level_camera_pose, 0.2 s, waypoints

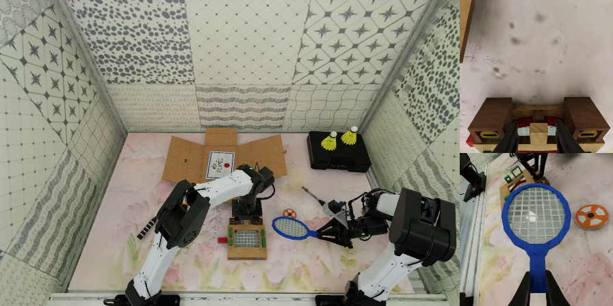R 303 812 316, -87 49 3, 26 41 88, 16. L 54 845 378, 0 99 -13, 100 0 1, 38. Camera 882, 0 77 64, 100 0 0
R576703329413549503526541588016 L514711345500599487600500501038

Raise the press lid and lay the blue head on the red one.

R576703329413549503526541588000 L514710345501599488600499501038
